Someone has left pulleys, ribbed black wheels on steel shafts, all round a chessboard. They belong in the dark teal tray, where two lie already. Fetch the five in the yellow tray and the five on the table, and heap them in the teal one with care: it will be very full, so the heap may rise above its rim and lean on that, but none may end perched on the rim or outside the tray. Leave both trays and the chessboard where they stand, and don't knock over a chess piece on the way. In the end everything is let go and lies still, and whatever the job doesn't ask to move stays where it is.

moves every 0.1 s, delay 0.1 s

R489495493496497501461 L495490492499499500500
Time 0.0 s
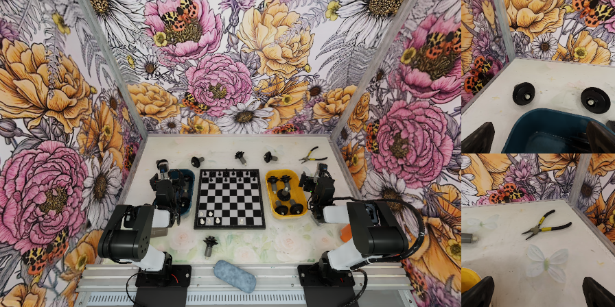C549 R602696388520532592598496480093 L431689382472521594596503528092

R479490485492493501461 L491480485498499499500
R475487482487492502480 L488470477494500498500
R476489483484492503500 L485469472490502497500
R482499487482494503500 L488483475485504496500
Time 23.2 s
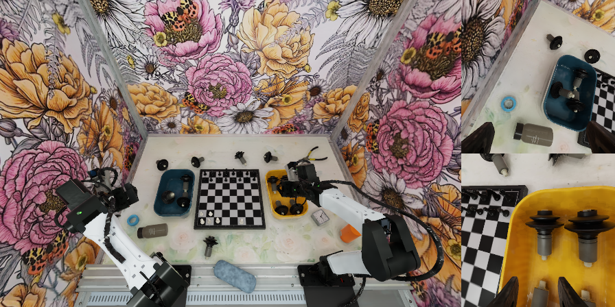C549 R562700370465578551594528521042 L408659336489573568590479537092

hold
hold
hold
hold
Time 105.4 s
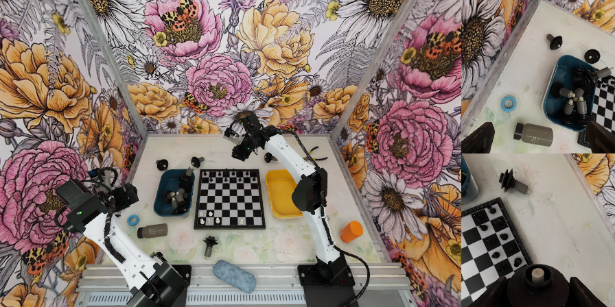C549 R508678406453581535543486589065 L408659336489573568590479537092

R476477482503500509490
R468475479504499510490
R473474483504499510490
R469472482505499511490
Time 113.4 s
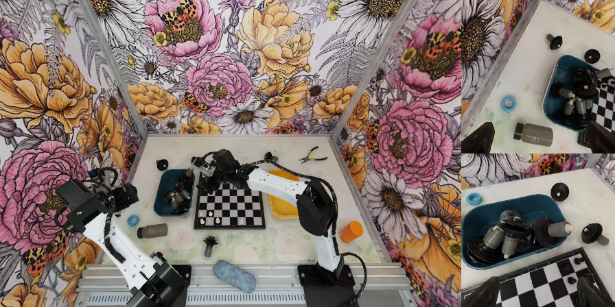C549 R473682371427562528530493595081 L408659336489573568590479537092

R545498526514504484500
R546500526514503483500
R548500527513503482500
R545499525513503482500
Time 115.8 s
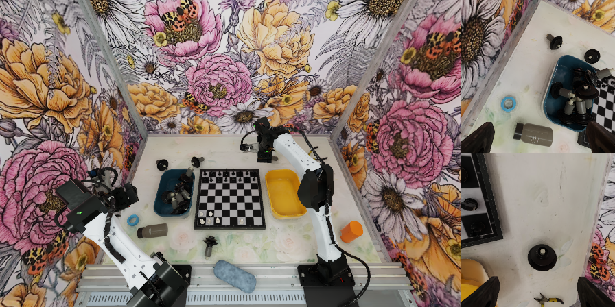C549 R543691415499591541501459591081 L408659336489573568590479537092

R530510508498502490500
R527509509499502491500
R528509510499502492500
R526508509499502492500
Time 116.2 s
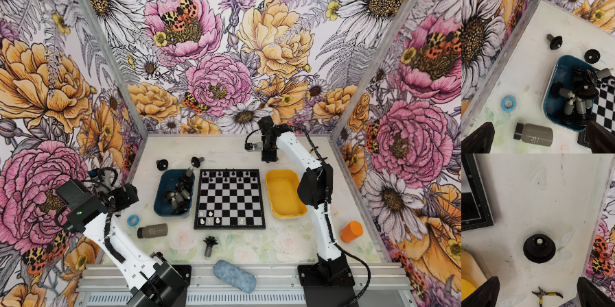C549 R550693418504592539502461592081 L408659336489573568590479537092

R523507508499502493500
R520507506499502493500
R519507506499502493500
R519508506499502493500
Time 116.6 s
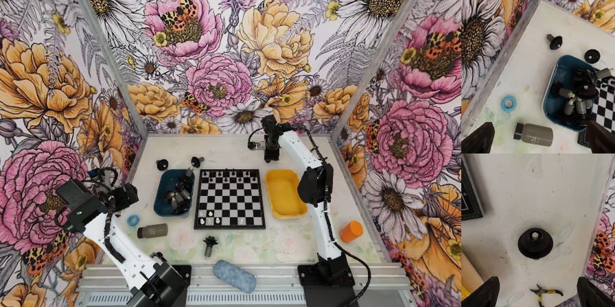C549 R552693419505592538503462592081 L408659336489573568590479537092

R520508506499502493500
R519507504499501493500
R516506503500501493500
R514504502500501493500
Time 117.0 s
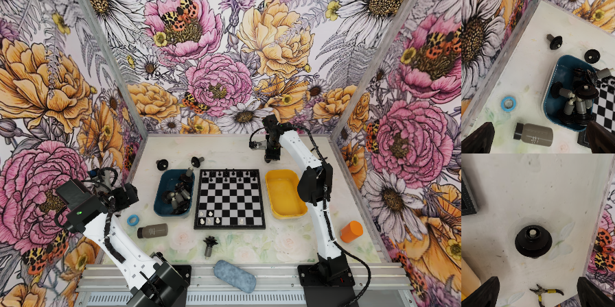C549 R555694421506592538504462592081 L408659336489573568590479537092

R512504502500501494500
R512504502500500494500
R512504502500500494500
R511505501500501495500
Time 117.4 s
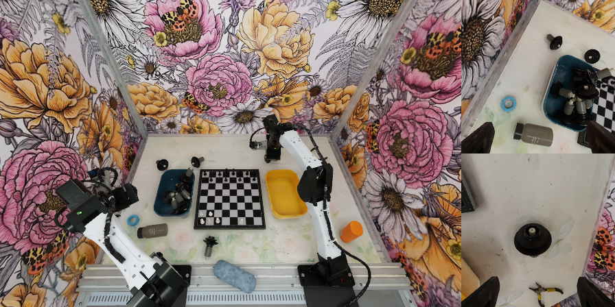C549 R555694421507592538503462592081 L408659336489573568590479537092

R508505501499501496500
R505505500
R502505500
hold
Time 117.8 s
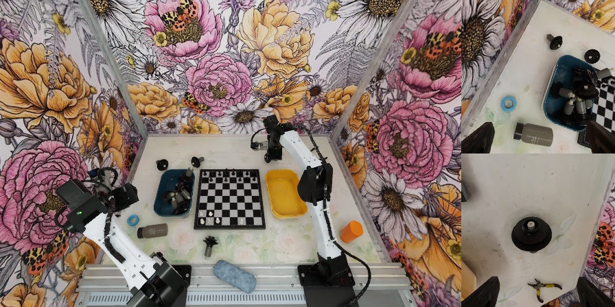C549 R558696421512592537502462593081 L408659336489573568590479537092

R499497500
R499495500
R499496500
R499496500
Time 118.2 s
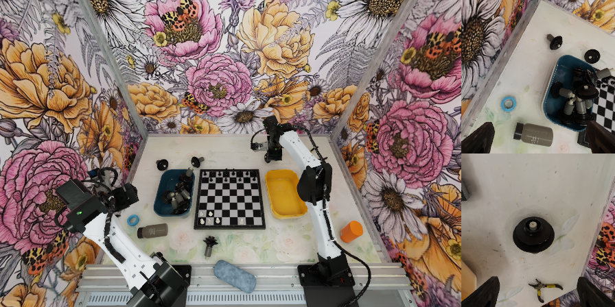C549 R558696421512592537502463593081 L408659336489573568590479537092

R499497500
R499498500
hold
hold
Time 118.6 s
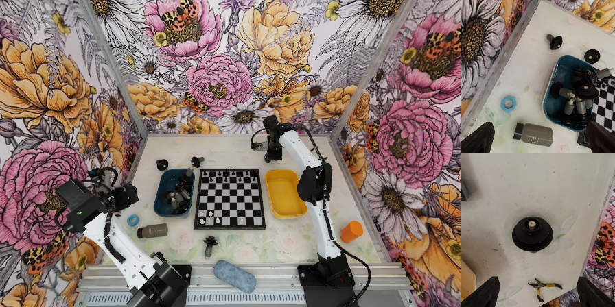C549 R558695421512592537502462593081 L408659336489573568590479537092

hold
R497510503500498505500
R494521507499496509500
R491533510497493515500
R489534514498491519500
R487536515499492516500
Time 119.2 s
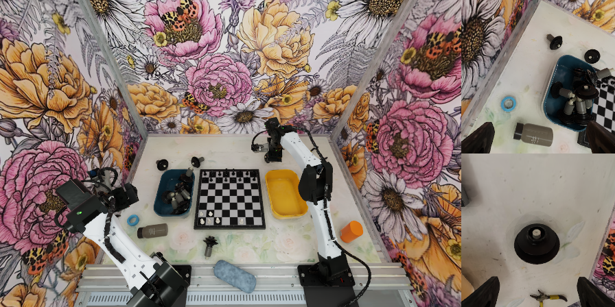C549 R558702423501594535503465594081 L408659336489573568590479537092

R486541513499493510500
R485537509499495506500
R487530505499496504500
R489519502499497503500
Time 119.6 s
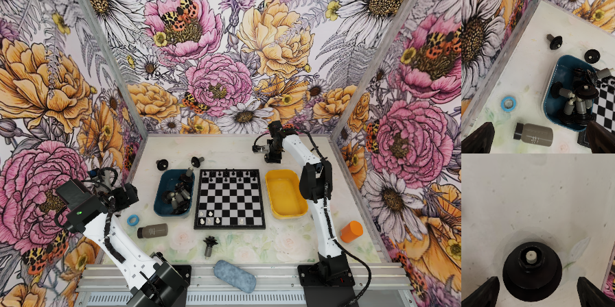C549 R557710426494594534502466594081 L408659336489573568590479537092

R491512500500497502500
R492511499
R492511498
R493510498
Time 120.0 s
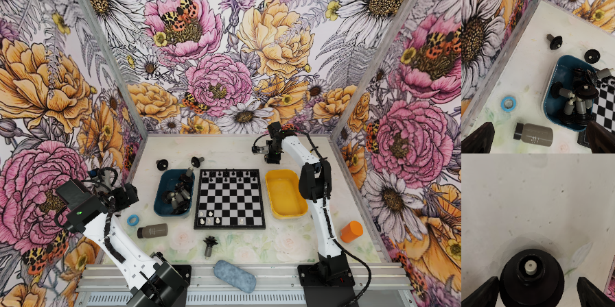C549 R556712427493593535502465594081 L408659336489573568590479537092

R493509498
R495509498
R497508498
R498506498499500500460
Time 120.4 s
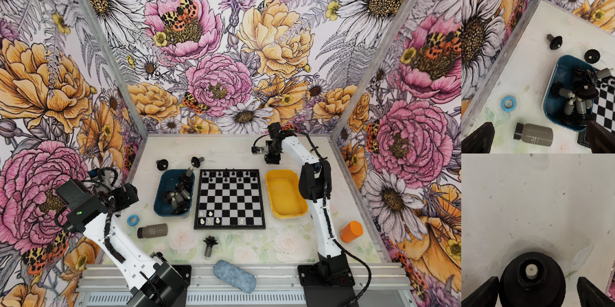C549 R555713427491593535501465594081 L408659336489573568590479537092

R498504499499500500460
R499501500500500500460
R499501500500500500460
R499501500500500500460
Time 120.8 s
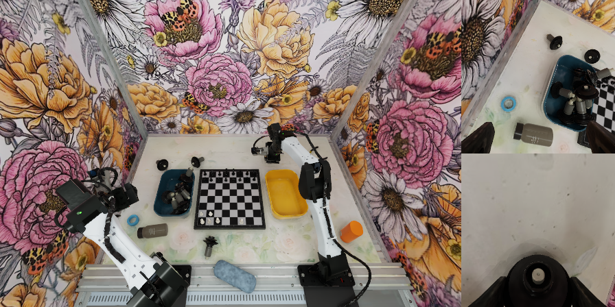C549 R555714427491594534501466594065 L408659336489573568590479537092

R499494499
R499486498
R498475496501500500490
R497463494503499501490
R495447494508499502490
R493432494512499504490
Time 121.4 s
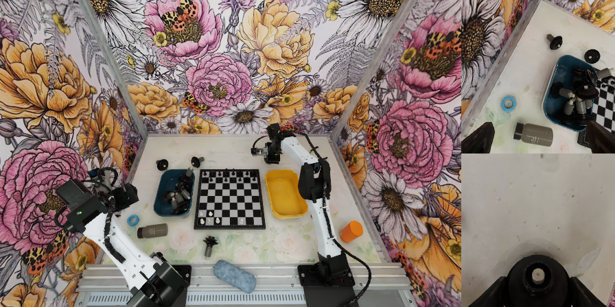C549 R555714425492594532500468595065 L408659336489573568590479537092

R494433496512499504490
R495438504513500504490
R498453507511501503490
R501467505508501502490
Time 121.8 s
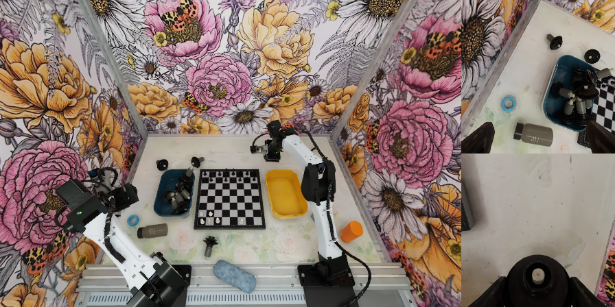C549 R552704423489593536499464593065 L408659336489573568590479537092

R502470505507501502490
R502469505507501502490
R501469505507501502490
R500472504507501502490
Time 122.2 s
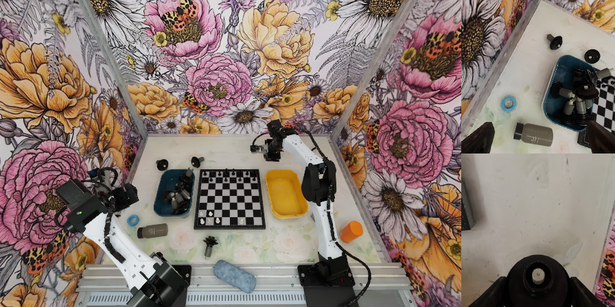C549 R552702423489592538499462593065 L408659336489573568590479537092

R500482504505501501490
R500495503
R501506501
R501509500
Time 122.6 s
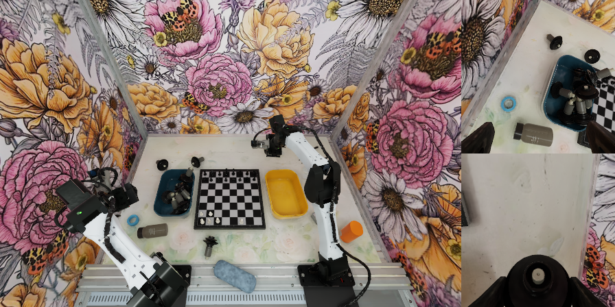C549 R552694424487589544500456590065 L408659336489573568590479537092

R501509500
R494496496498499500490 L497499499
R487484491499497500490 L494498499
R488484492 L494498499
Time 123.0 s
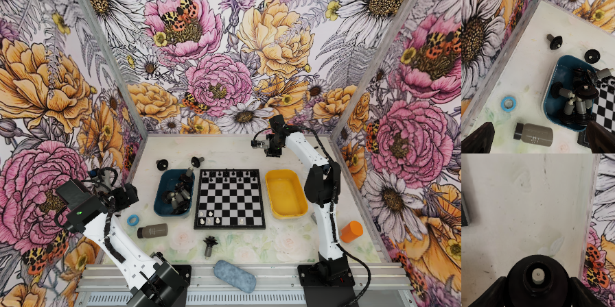C549 R552694424487589543500456590065 L408659336489573568590479538092

R482476489501497501490 L491496499500499500500
R480469485502497502490 L490493498
R478460483503496503490 L487491498501499501500
R474451481507496505490 L486492498501499501500
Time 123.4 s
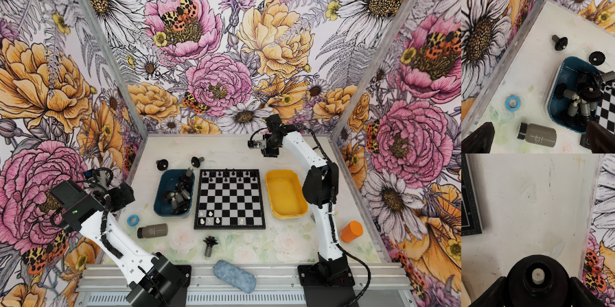C549 R547692421486590542497458591065 L404659336487573567589479541092

R471445480511496507490 L487493498501499500500
R469446479512497508490 L486492497501499500500
R477462486510498507490 L491493498
R475471489511498509490 L492493498501500500500
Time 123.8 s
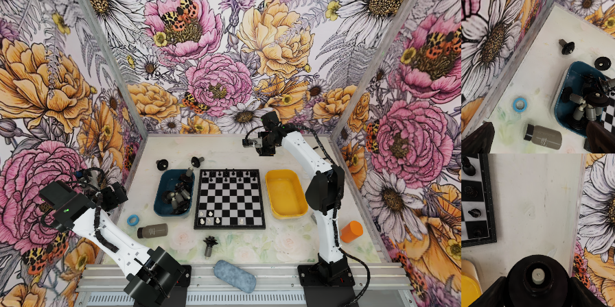C549 R536676413478585549495449586065 L398657334483573566587479545092

R473477488511498510490 L492494499
R469474485513498512490 L489493498501499500500
R463464486516498516490 L490494498
R457458485519497519490 L493494499
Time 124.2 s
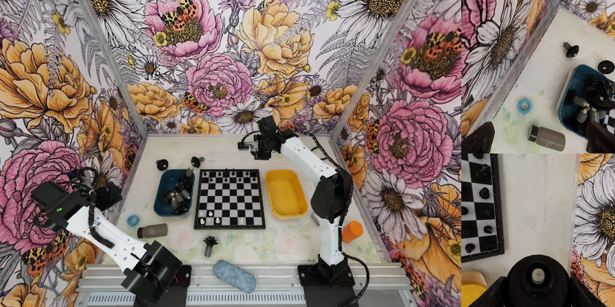C549 R531676407473581552497446584065 L395656334482573566586479547092

R462460490518498519490 L495494500
R462463491517498520490 L498495500
R460466491516497521490 L501497500
R460468489515497520490 L502497500
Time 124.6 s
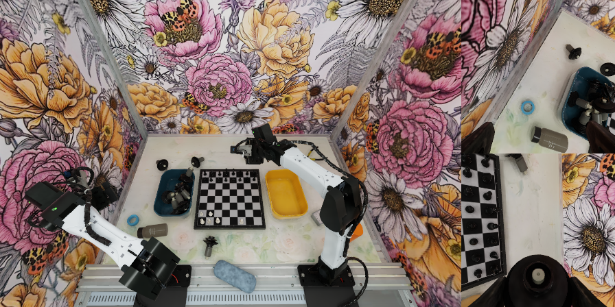C549 R520671400461570559502436577065 L393656333481573566586479547092

R457467487514496521490 L503497500
R455464485513495522490 L503497500
R455463484513495523490 L502497500
R467465490511497519490 L501498501
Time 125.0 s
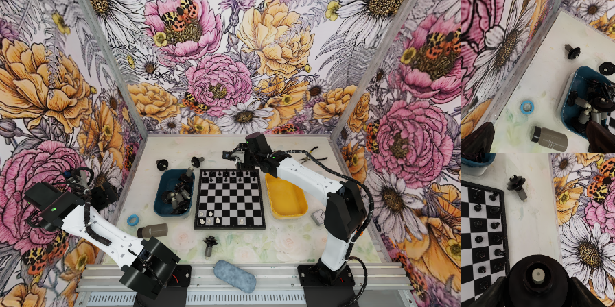C549 R507669392448559562509432572065 L393655333482573566586479546092

R467465489509497519490
R464466487508496519490
R460467482507495521490
R468469486506496517490
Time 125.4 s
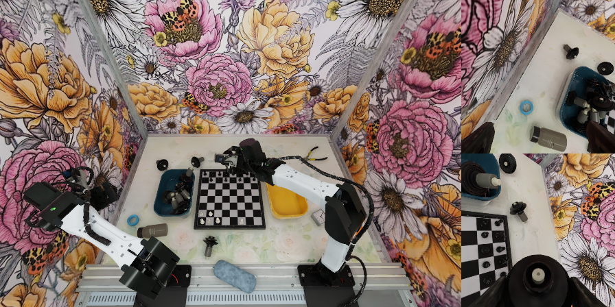C549 R498668388441552562514431571065 L393655334483573567586479545092

R466470485505495517490
R464471484503495517490
R459474481502494517490
R467478486502496514490
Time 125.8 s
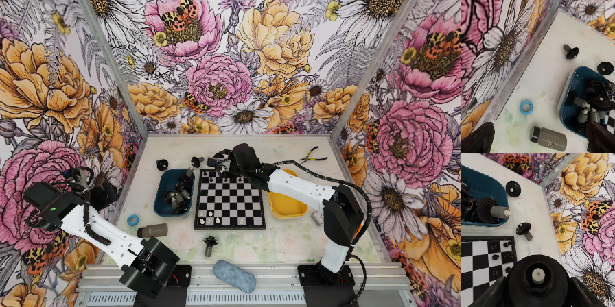C549 R489665381433545559518433572065 L393655334483573567586479545092

R464482485500495513490
R461486486498495512490
R455487484496494512490
R463483490498496511490
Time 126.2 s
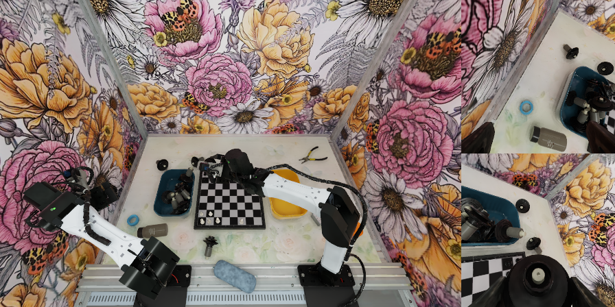C549 R480664374428543554519437575065 L393655334483573567586479545092

R462481486497495510490
R461481484496496509490
R456485481493495508490
R465490485494496506490
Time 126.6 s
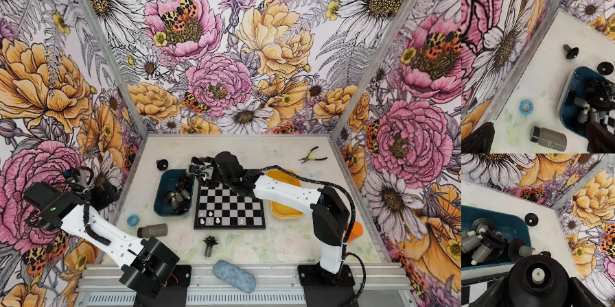C549 R469663368423541549519442579065 L393655334483573567586479545092

R466496483492496503490
R465499483491497501490
R459498480490496501490
R469498485492497502490
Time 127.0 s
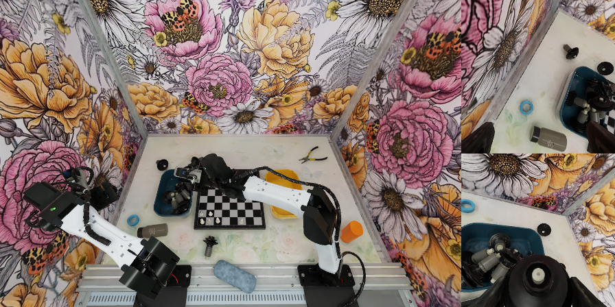C549 R459663362421545542516449585065 L393655334483573567586479545092

R469503481491497500490
R468507481490497498490
R460506479490497498490
R471506484492498499490
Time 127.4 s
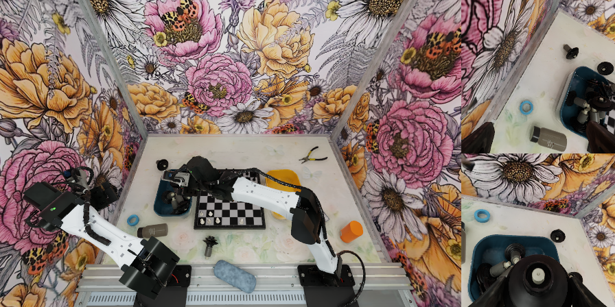C549 R448665356421550535513458590065 L393655334483573567586479545092

R473514481492497498490
R474520481492497497490
R466521481492497497490
R475517486494498498490
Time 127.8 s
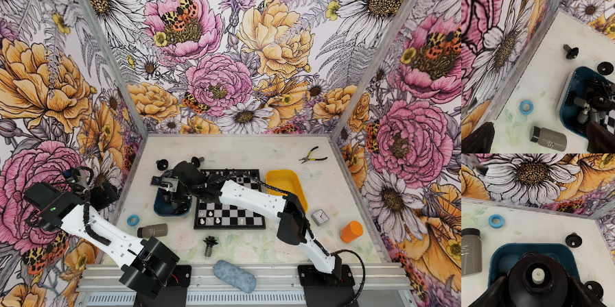C549 R439670350422556529509464593065 L393655334483573567586479545092

R479524485494498498490
R483530486495498498490
R478531488496498500490
R481523492497498501490
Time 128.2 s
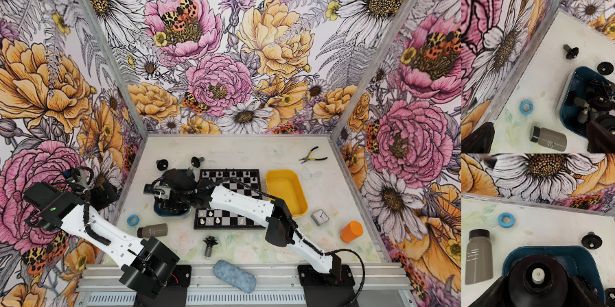C549 R434680345425561525506469595065 L393655334483573567586479545092

R483525493498498502490
R485525494499498503490
R485526496499499505490
R485527496500498505490
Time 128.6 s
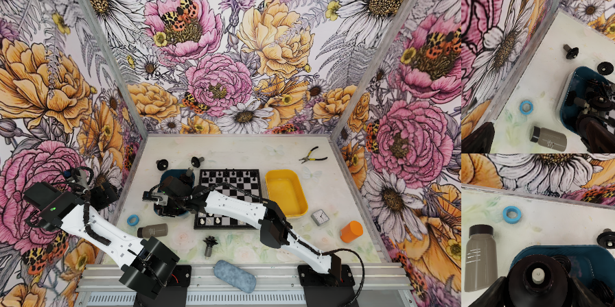C549 R432688343427564523505471595065 L393655334483573567586479545092

R486526497500498505490
R486521498501498505490
R486517499501498506490
R487515499501498505490
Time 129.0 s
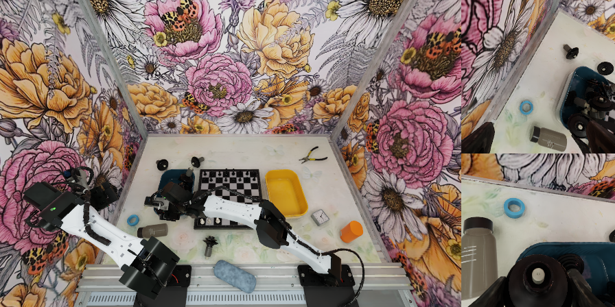C549 R432696343427564523505471596065 L393655334483573567586479545092

R489515498500499505490
R490512498500499504490
R491511500500499504490
R493511502500499503490
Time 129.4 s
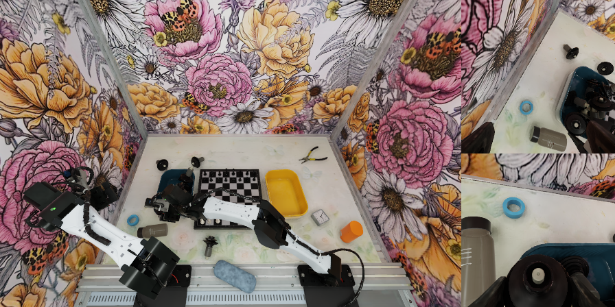C549 R431699343426563523505471596065 L393655334483573567586479545092

R494512504500499503490
R495514505
R494512503500499503490
R494511501
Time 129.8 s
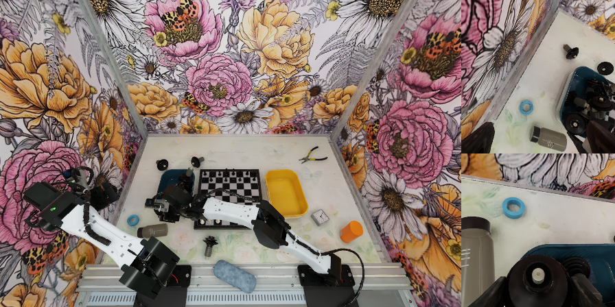C549 R430700343425562523506471596065 L393655334483573567586479545092

R494511502
R495510501
R495510501
R496509501
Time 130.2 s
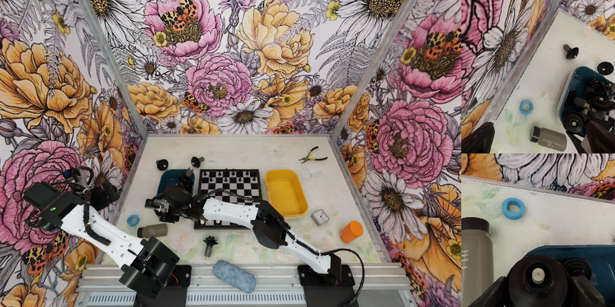C549 R429700343424561523506471595065 L393655334483573567586479545092

R498508501
R499508501
R501508500500500499514
R501508500500500498512
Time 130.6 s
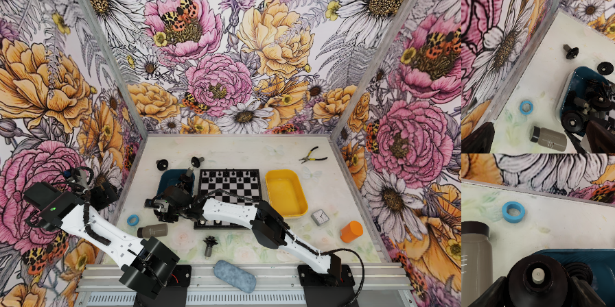C549 R428700343423560523506471596065 L393655334483573567586479545092

R502508500500500498511
R502505500
R502501499
R502501499
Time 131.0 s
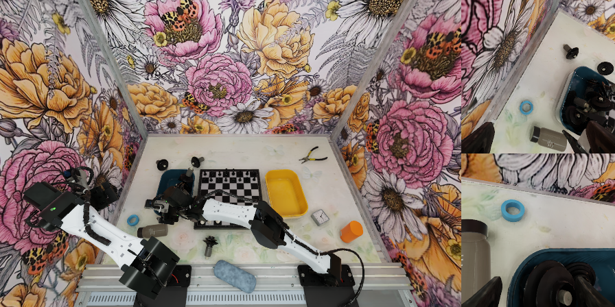C549 R428702343423560523506471595076 L393655334483573567586479545092

R502501499
R502501499
R502501499
R502501499
R502501499
R502501499
R502501499
R502501499
hold
R502501499
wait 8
R509494498
R517486496
R525476495499501499500
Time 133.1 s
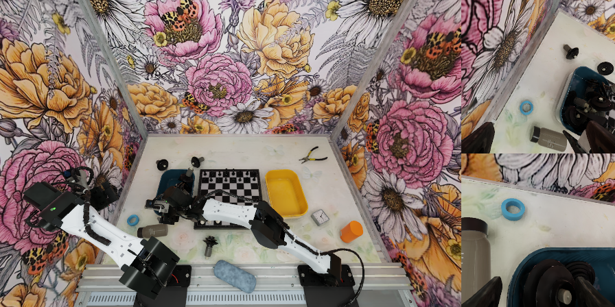C549 R430702343424561523505470595076 L393655334483573567586479545092

R527464496
R519456500500502506500
R515443505501502511500 L505496506500503500500
R514435510501503513500 L511492513499506500500
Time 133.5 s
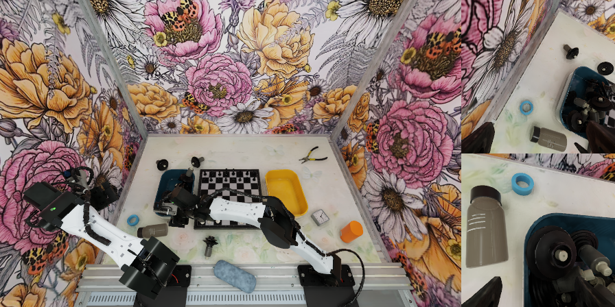C549 R441701340431570521502474596076 L393655334483573567586479545092

R516433512500503513500 L515488518499509500500
R516432513499504513516 L520492522498511499500
R517434513497504513516 L523501523497512498500
R518438512496503512509 L525507524496513497500
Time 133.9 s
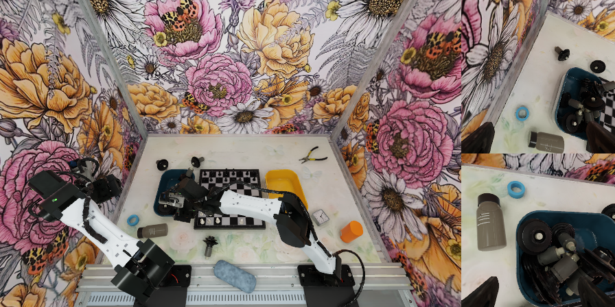C549 R449688342431569522507476597087 L397651341488572569592481535092

R519442513495504512500 L524511524495514497500
R521445513494504511500 L522512525494514499500
R521446513494504511500 L522513525494514500500
R523448514494505511500 L521513525494514501500
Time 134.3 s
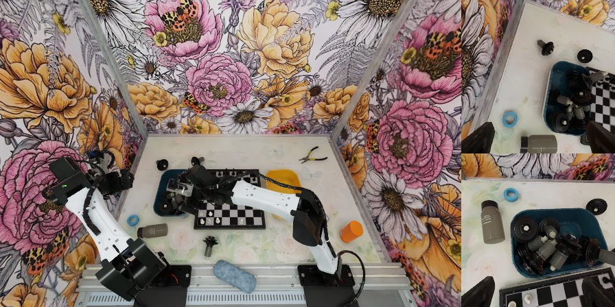C549 R459675346431569520514485598091 L406656351504576565596479519092

R524449515494505512500 L519513525495513502500
R525449516494506512500 L517512525495514503500
R528453517494506512500 L518513526495514503500
R529459518494507511500 L519514527495515504500
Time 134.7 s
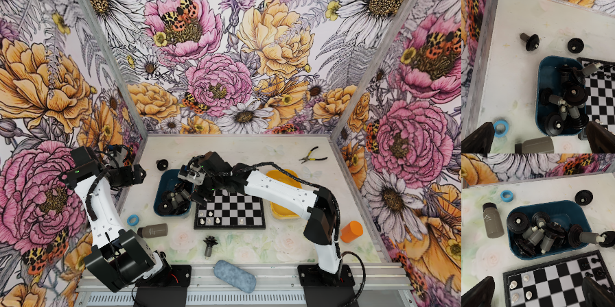C549 R470665351431569520522494597091 L412661359513580558598479506092

R530463518495507511500 L520514527495515504500
R531469519495507511500 L520515528494515504500
R531472519495507511500 L520515528494515504500
R531474520496507512500 L520516528494515504500
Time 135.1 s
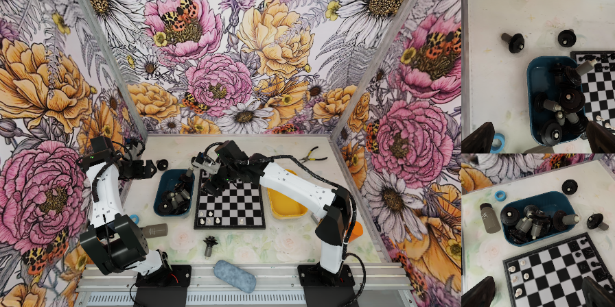C549 R484661357432570520532503595091 L419666369521584550598481491092

R531475520496508512500 L522517528494515504500
R531477520497508512500 L522518528494515504500
R530478521498508512500 L523518528493516504500
R530480521499508512500 L524519527492515503500
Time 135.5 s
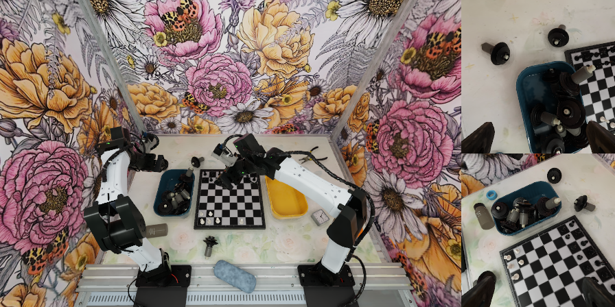C549 R496660362433571522541511590091 L425671379525587543596483479092

R530482522500508511500 L524520525491515503500
R530482522501508511500 L525522522490515503500
R530482523503509511500 L526522520490515503500
R530484523505509510500 L526523519489514503500
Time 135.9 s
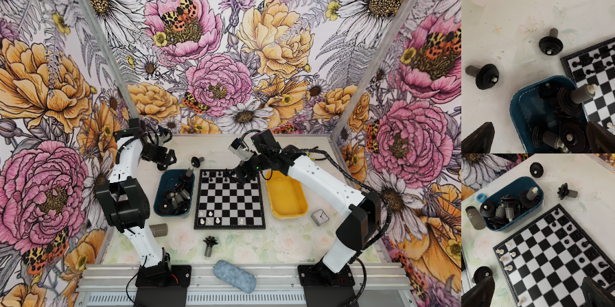C549 R509661368434571525551518584091 L433676392528589535592484465092

R530484524506509509500 L526523518489514503500
R515480521508505509500 L526524517489513502500
R502478517509501509500 L525526515489512502500
R492478512510498509500 L523526511489510502500
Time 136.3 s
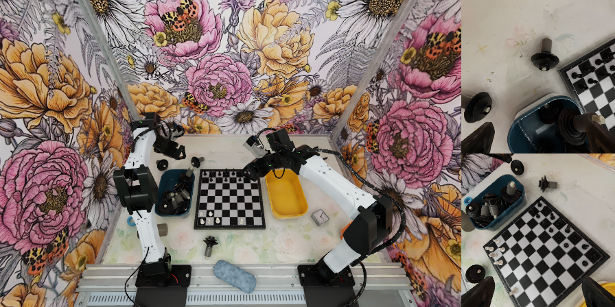C549 R521662372437572530560521577091 L441683405530592526587485453092

R489479510510498509500 L517521502490508501500
R490479511510498509500 L514520496491506501500
R490478511510498509500 L510519493492505501500
R491478511510499508500 L510518496494504501500
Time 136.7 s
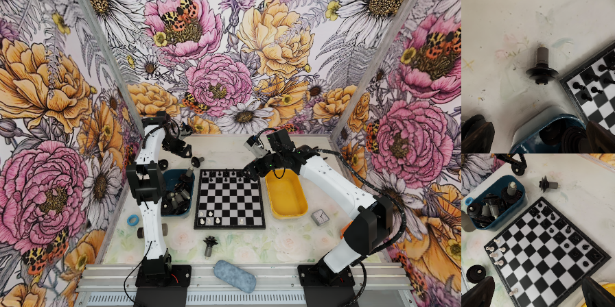C549 R520662372435570529559522578091 L446689409531593521584484449092

R493481510509499506500 L510519497494504501500
R495487510507500505500 L509518497494504501500
R496492508505500503500 L508515498495504501500
R498496506503500502500 L507513496496503500500
